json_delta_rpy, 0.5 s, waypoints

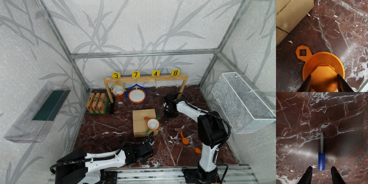R 381 -176 36, 14 3 -99, 19 -98 -1, 29. L 131 24 42, 31 -36 -88, -71 -70 4, 42. Camera -54 50 869, 65 1 -76, -2 -100 -3

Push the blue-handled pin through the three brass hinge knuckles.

{"right": {"position": {"x": -0.5, "y": 0.6, "z": -22.6}, "rotation": {"roll": -0.1, "pitch": -0.1, "yaw": 0.2}, "grip": 0.33}, "left": {"position": {"x": 0.0, "y": -0.2, "z": 0.0}, "rotation": {"roll": 0.0, "pitch": 0.0, "yaw": -0.1}, "grip": 0.00}}
